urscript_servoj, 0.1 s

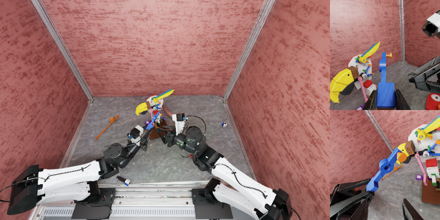R joints 44 52 39 5 -10 32, 233 -45 312, 60 79 -14, 63 -57 -53, 43. L joints -61 64 30 40 -28 10, 235 20 311, 82 -57 10, -56 -82 -12, 23. Camera -124 -60 889, 64 0 -77, 0 -100 0
servoj([0.7642, 0.9016, 0.6871, 0.0822, -0.1665, 0.5654]) # right
rq_move(134) # right
servoj([-1.0705, 1.1085, 0.5314, 0.7027, -0.4816, 0.1740]) # left
rq_move(189) # left

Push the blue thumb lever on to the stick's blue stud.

servoj([0.6616, 0.8992, 0.6659, 0.1746, -0.3699, 0.7852]) # right
rq_move(133) # right
rq_move(255) # left
